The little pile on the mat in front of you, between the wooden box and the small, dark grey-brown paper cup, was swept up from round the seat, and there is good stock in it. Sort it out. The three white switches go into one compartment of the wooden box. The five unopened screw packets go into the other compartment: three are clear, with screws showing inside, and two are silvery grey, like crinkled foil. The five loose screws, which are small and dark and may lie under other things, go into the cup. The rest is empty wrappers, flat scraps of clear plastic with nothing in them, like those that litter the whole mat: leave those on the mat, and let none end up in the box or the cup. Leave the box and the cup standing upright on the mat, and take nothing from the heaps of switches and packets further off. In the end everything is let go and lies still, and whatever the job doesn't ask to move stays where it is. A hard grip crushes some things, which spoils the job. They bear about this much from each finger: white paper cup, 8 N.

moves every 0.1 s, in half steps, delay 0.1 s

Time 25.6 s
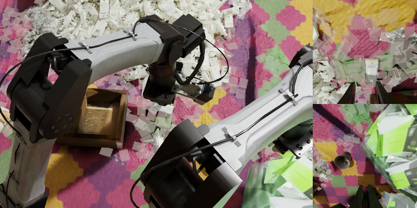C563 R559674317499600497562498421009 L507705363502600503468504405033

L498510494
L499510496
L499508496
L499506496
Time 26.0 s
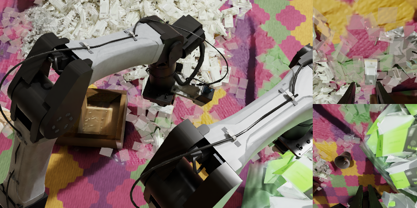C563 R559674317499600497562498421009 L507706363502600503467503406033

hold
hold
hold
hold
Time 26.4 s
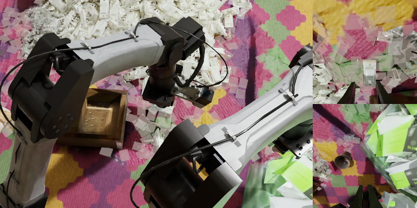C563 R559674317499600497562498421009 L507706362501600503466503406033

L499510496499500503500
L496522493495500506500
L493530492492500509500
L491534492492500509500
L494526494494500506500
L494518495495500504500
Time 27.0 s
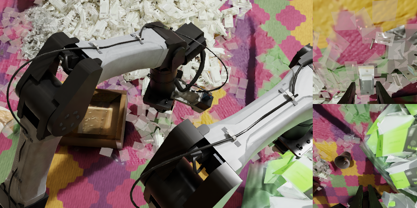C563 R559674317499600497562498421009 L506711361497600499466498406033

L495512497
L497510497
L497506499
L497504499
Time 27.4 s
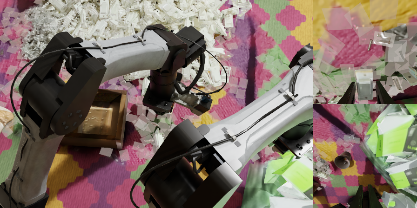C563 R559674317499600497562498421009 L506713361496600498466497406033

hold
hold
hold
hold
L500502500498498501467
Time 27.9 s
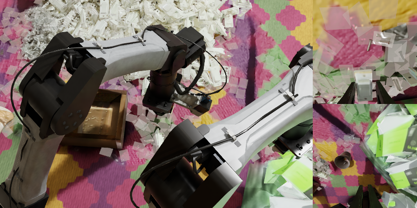C563 R559674317499600497562498421009 L506713360496600498466497406033

L500502500498498501467
L500500500498500501478
L500500500498500501478
L501500502498500501478
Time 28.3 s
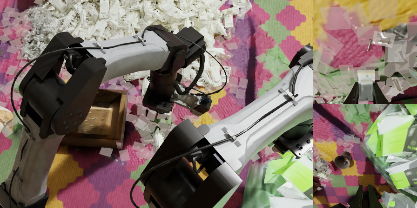C563 R559674317499600497562498421009 L506713360496600498466496406022

hold
L503500503
L503500503
hold
hold
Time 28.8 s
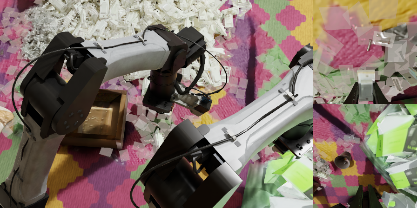C563 R559674317499600497562498421009 L506713360495600497465496406022

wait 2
L505486503503500497490
L508472504506500494490
L509458508510498491490
L511444509513498488490
L506406513512496486490
L502368514514494485490
L473360508514492485490
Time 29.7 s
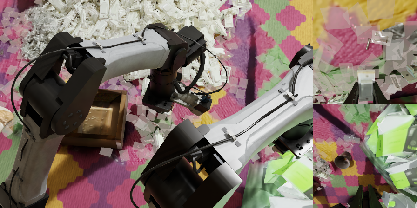C563 R559674317499600497562498421009 L505711360495600496465495406022

L449368503515488487490
L406406494510484491490
L380444485507484496490
L358470475504484499490
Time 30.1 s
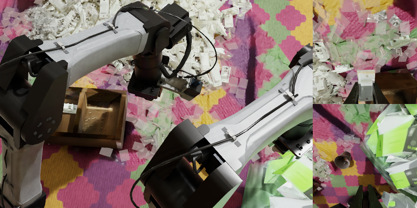C563 R559674317499600497562498421009 L493695359498600499473498404022

L353478470504486499490
L351476473506488498490
L352476475508488498490
L358482475508490498490
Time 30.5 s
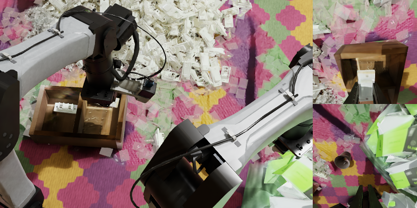C563 R559674317499600497562498421009 L468694355497600496484496401022

L364486473508492500490
L387498474506496500490
L409510476
L438514483506504500490
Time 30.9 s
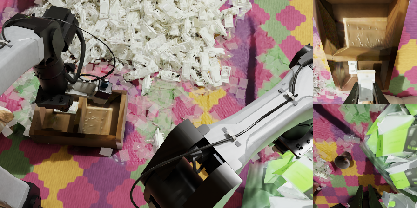C563 R559674317499600497562498421009 L448695351498600496491495400022

L458512486506504500490
L478504490504504501490
L488502489
L494498494
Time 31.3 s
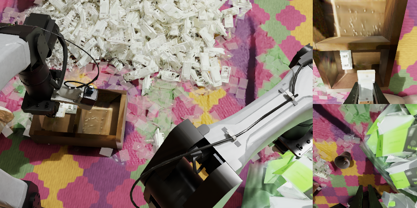C563 R559674317499600497562498421009 L443697350498600495490494401022

L494498494
L494496494
L494496494
L494494494
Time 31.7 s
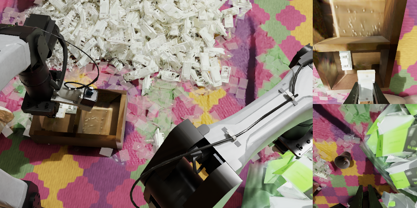C563 R559674317499600497562498421009 L443698350498600495489494401022

L494494494
L495492497
L496494499
L496496499
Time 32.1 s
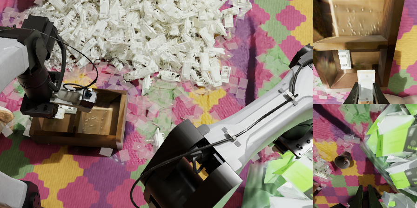C563 R559674317499600497562498421009 L443697349498600497489497401022

hold
hold
hold
hold
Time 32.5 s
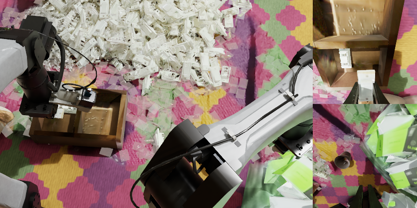C563 R559674317499600497562498421009 L443697349498600497489497401022

L496512499
L493524498499500503490
L493542498
L495552497
L496556495494500502490
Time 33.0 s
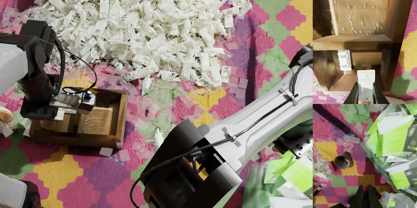C563 R559674317499600497562498421009 L442701350498600499490499401022

L498556492492500502490
L498546494492500502490
L498536492492500500490
L498522494494500500490
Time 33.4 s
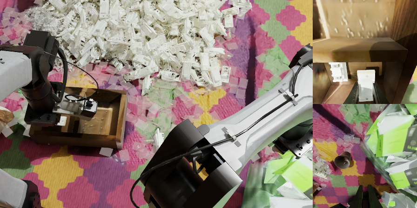C563 R559674317499600497562498421009 L442709349497600499490499401022

L501514496
L501512497494500502514
L501510497494500502511
L501510497496500501509
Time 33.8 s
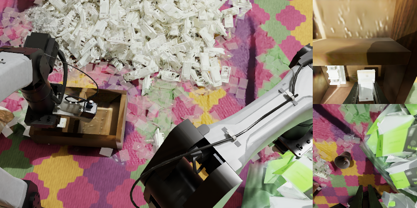C563 R559674317499600497562498421009 L441709349497600498490498401033

L501510497
L501508497
L501506497
hold
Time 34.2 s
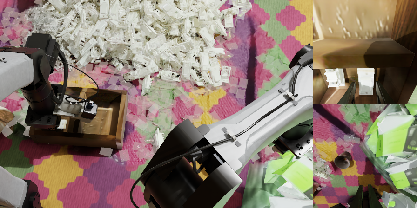C563 R559674317499600497562498421009 L441710349497600497490497401033

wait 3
L501488504506500498500
L501478510512500498500
L503462516520500496500
L504448520526500496500
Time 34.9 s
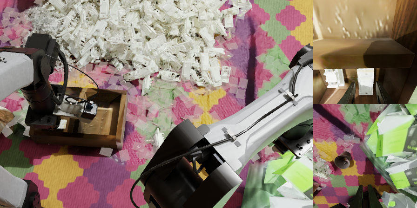C563 R559674317499600497562498421009 L441710349497600498490498401033

L507424521524496495500
L508406520516492497500
L533414517511474495500
L560426523514456491500
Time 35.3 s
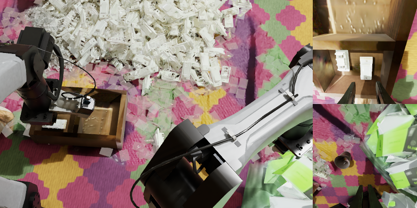C563 R559674317499600497562498421009 L442699350498600505493505400033

L594456505507432489500
L613476494500412487500
L627482490498394486500
L631486489496384487500
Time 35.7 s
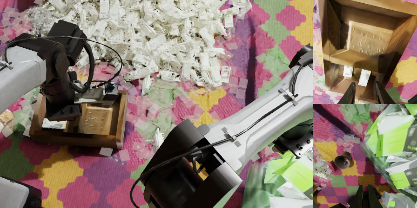C563 R559674317499600497562498421009 L456696348499600504518504402033

L632482486498378486500
L634482488498376486500
L634482486497374484500
L636482485497376484500
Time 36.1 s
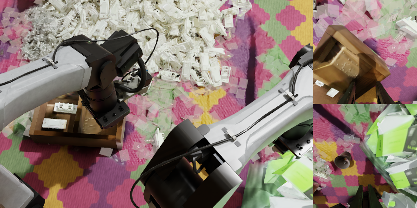C563 R559674317499600497562498421009 L480697344501600501569500428033

L631488484495378485500
L631494484495382483500
L598524486494392487500
L573548486495402489500
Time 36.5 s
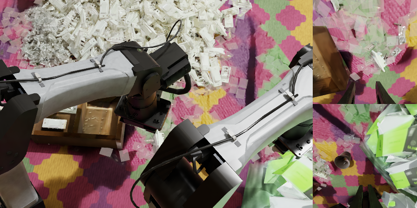C563 R559674317499600497562498421009 L499699340505600502596495473033

L539546492494428494500
L519538492494454495500
L504522492496474499500
L502510493497486499500
